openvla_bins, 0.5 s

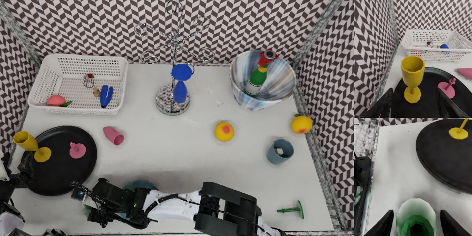R -271 269 773, -78 20 59, 14 -86 48, 71. L -479 116 731, -2 -74 68, 100 -1 2, 67. Camera 851, 3 -49 -87

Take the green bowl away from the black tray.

129 129 128 128 129 128 2 128 128 128 128 128 128 184
